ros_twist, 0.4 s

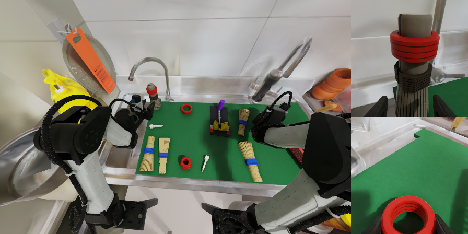R 430 -452 37, 59 -66 -46, -74 -68 3, 55. L 481 187 87, 95 -30 -5, -30 -95 2, 52. Camera 78 -2 556, 55 7 -83, 7 -100 -3

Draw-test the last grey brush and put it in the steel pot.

right_twist: {linear: {x: 0.001, y: 0.001, z: 0.002}, angular: {x: -0.01, y: 0.00, z: 0.00}}
right_gripper: {position: 0.014}
left_twist: {linear: {x: 0.001, y: -0.001, z: -0.001}, angular: {x: -0.02, y: 0.01, z: 0.00}}
left_gripper: {position: 0.052}
